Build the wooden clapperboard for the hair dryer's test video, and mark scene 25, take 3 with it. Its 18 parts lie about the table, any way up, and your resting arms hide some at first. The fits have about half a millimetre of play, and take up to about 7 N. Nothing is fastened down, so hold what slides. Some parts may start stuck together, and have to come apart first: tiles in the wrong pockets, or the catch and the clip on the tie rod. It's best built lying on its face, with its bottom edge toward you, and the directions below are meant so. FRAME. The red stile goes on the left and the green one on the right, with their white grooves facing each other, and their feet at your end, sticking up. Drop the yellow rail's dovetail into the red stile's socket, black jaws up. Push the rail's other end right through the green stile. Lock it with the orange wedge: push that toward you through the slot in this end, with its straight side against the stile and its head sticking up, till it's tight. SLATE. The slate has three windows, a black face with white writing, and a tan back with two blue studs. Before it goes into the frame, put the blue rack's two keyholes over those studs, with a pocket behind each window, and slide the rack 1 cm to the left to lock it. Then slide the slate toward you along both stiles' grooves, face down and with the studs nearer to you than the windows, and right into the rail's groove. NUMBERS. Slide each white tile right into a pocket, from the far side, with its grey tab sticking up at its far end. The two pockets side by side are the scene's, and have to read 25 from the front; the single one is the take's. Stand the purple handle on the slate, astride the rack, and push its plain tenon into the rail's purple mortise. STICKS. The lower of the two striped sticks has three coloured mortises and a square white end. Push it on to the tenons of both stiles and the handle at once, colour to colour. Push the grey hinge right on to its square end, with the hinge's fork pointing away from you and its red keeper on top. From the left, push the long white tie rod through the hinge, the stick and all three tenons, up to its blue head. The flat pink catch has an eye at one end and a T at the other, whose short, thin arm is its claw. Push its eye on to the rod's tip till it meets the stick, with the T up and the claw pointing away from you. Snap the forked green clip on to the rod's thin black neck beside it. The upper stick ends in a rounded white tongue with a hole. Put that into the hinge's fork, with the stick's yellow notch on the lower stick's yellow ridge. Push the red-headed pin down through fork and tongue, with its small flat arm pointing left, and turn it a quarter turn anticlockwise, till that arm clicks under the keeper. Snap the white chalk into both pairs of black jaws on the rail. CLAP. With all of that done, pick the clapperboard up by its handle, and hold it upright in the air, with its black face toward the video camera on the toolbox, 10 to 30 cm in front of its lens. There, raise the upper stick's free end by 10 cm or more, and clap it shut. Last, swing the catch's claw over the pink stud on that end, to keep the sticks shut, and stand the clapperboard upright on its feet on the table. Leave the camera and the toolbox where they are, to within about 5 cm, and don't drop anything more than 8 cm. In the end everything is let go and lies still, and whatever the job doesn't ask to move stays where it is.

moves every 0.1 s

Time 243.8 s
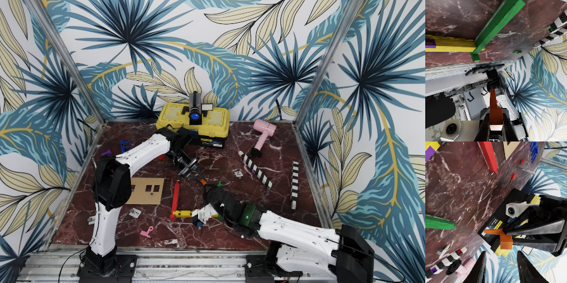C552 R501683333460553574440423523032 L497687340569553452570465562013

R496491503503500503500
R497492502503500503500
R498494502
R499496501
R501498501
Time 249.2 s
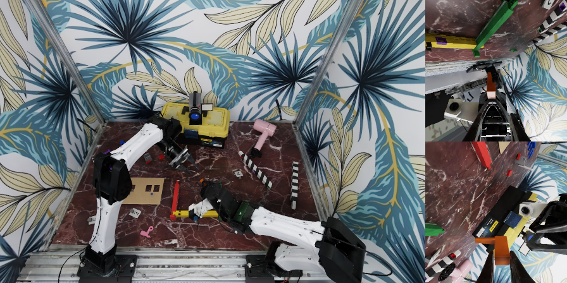C552 R498685339460549577442421520015 L489679347570553453569464562030

L495501498
L495501498
L496501499
L497501499
hold
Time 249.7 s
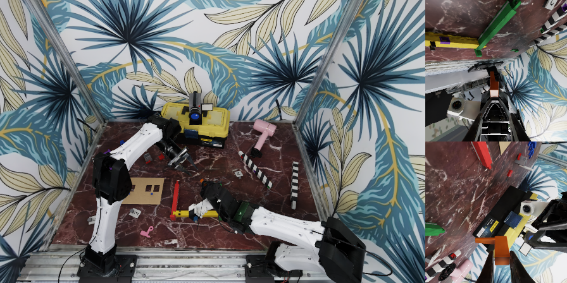C552 R498685338460550577442421520015 L488679347569554452570465562030

hold
hold
R505498500492503499490 L489497501506501499500
R510495501485506499490 L478495503512502498500
R513493501479509500490 L468491503518502498500
R515496498476510500490 L464482504524503498500
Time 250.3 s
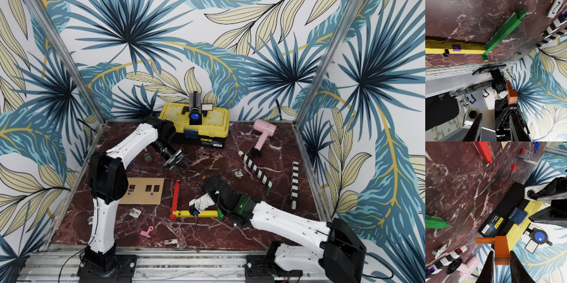C552 R500681341465557574444424532015 L481681348569557455571463560030

R516509493473510499490 L465475503528504497500
R517521491471510497490 L467475503529505498500
R517528490470511497490 L467481502528506499500
R516529489470512497490 L467484503527506500500
R515527488471513498490 L478488503521505500500
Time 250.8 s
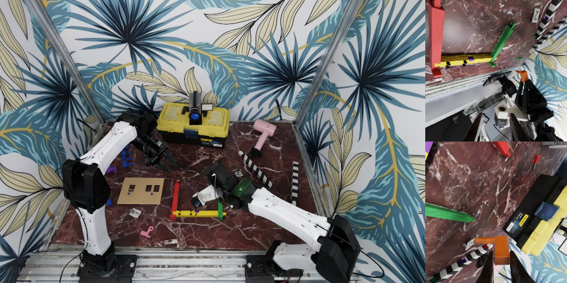C552 R507684341477577560450438560015 L467675349568567469572447545030

R513526489472514499490 L489491502515504500500
R513527489472515500490 L498494501510503500500
R513529488473516500490 L501495500507502499500
R512530487473517500490 L501494500506502499500
R512530487474517500490 L502493500506501499500
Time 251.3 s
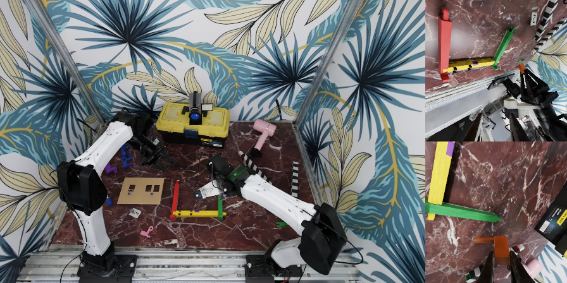C552 R513692340488591540464459584015 L465674349567569472574445539030

R511531488474518500490 L501493500505501499500
R510532488475519500490 L501494499504500499500
R509535487475519499490 L500496500
R509537487476519499490 L501500500
R508535486478518500490
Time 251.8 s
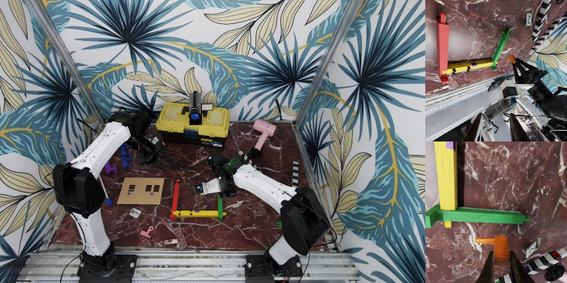C552 R518704339497598518485482597015 L465672349567570476573442536030

R506531486481516500490
R504526486484513501490
R503524486485511500490
R502519487488507500490
R501518485490505500490
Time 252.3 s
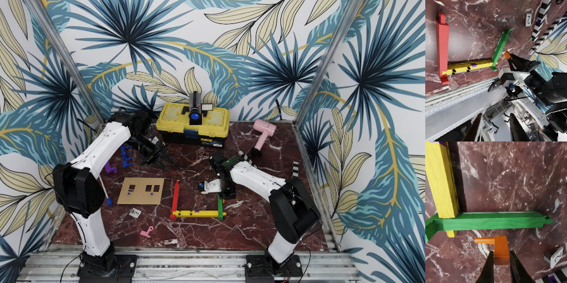C552 R519711338498600508498492600015 L465673349567570476573442536030

R501516484491503500490
R501517484492502500490
R501518484492502500490
R501518484492502500490
R501518484493502500490
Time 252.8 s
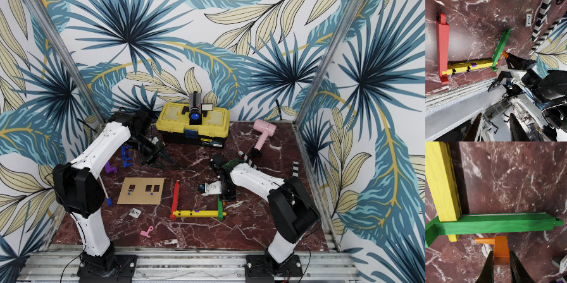C552 R520714337498600506500494600015 L465673349567570476573442536030

R501516486493502500490
R500513487493501500490
R499510488493501500490
R499509488493501500490
R500510488493501500490
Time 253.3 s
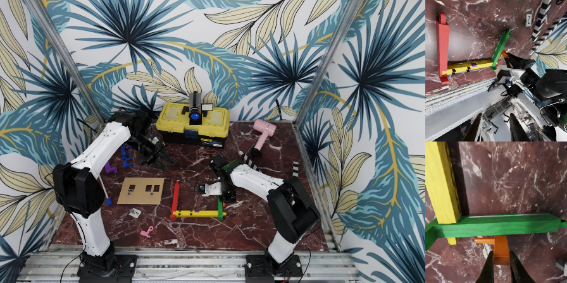C552 R520715336498600506501494600015 L465673349567570476573442537030

R500510488493501500490
R501509488494500499490
R501506491495500499490
R501502494497500499490
R500500496
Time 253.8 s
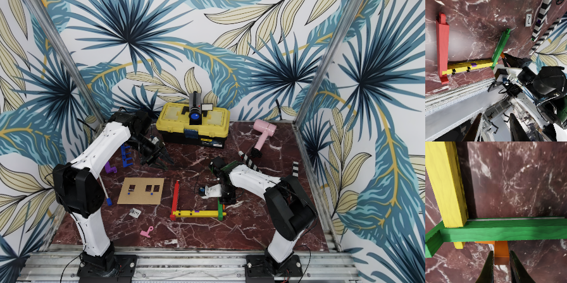C552 R520717334498600501502499600015 L465673349567570476573442537030

R500499497
hold
hold
hold
L502506495503503507471
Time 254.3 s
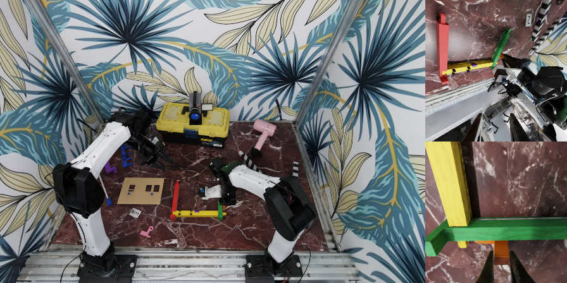C552 R520717333499600499501501600015 L465673349567570476573443536021

L504511490507506513471
L505515487511508519488
L503514488515509521500
L500510491520508521500
L498507493522507520500
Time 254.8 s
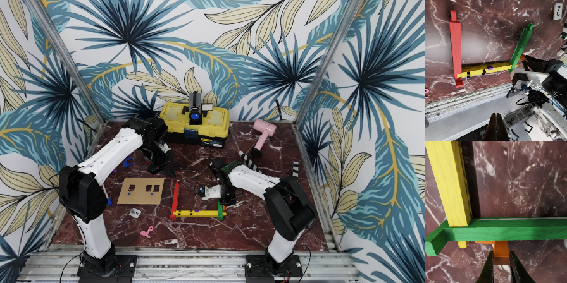C552 R520717333499600499501501600015 L469681342546585474588458520000

L497507494524506520500
L497508497525505519500
L498509498526505518500
L499509501528504517500
L500507503529504514500
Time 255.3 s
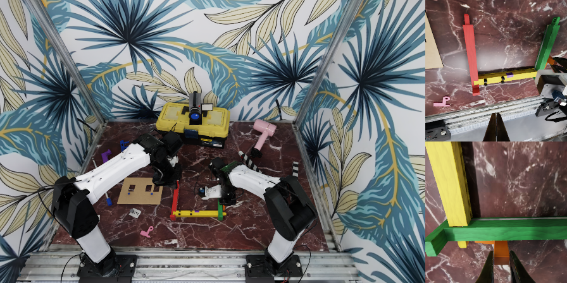C552 R520717333499600499501501600015 L471688333522597491598478500000

L501506504531503513500
L501504506532502510500
L503503507534502508500
L504502509535501506500
L506501510536501504500
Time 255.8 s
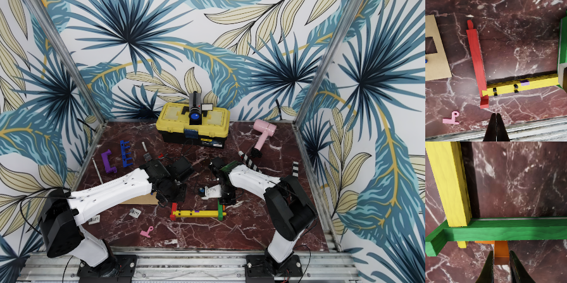C552 R520717333498600500501500600015 L472695326507598518599496485000

L507500511536500501500
L508498511537499499500
L510496511537498496500
L512494510538498493500
L512493510537497490500
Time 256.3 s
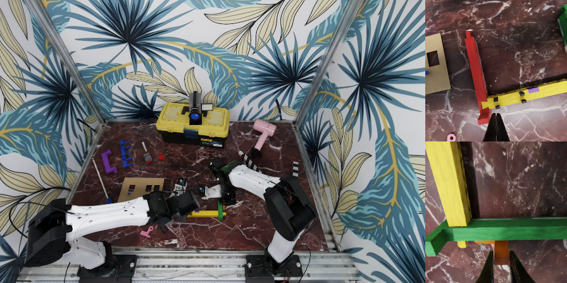C552 R520717333499600500501500600015 L473704321505586550597508476000

L513491509537496488500
L514489509537495485500
L515489508537494483500
L514492509532493483500
L513494511526493484500
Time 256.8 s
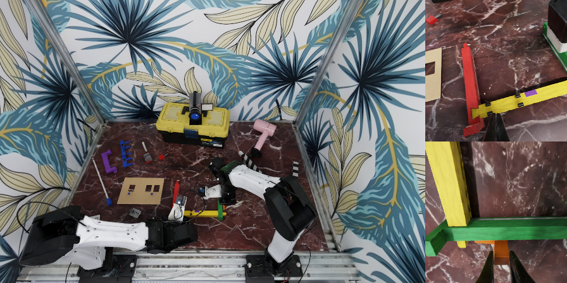C552 R520717333499600500501500600015 L475710318513564575597508476000

L511495511521493486500
L509491510516494488500
L509491509512495489500
L507491509509495491500
L504495508508496493500
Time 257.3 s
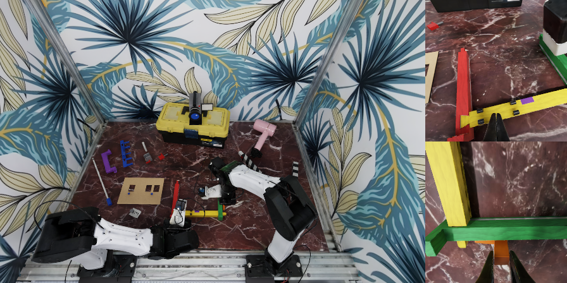C552 R520717333499600500501500600015 L477712319516555582598503479000

L502497507507496495500
L501498506506497496500
L502498506506497496500
L502496506506497496500
L502494506506497496500
